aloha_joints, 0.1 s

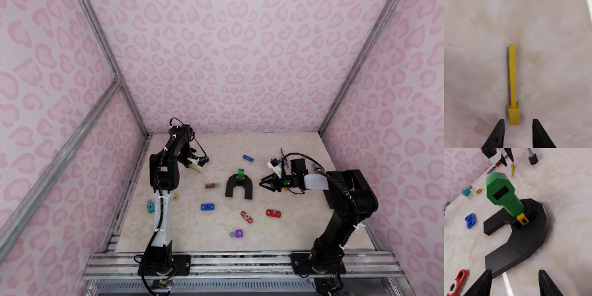R joints 4 105 46 4 -61 -19, 340 -131 63, 20 89 -41, 76 -40 -51, 46. L joints -5 143 129 -77 0 115, 477 259 34, -3 0 -100, -87 49 3, 29. Camera -133 67 872, 66 0 -75, -1 -100 -1
[-0.093, 2.495, 2.254, -1.349, 0.006, 1.999, 0.31, 0.073, 1.835, 0.797, 0.063, -1.061, -0.325, 0.50]

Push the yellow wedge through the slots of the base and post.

[-0.094, 2.485, 2.201, -1.279, 0.004, 1.997, 0.31, 0.073, 1.835, 0.797, 0.063, -1.061, -0.325, 0.49]
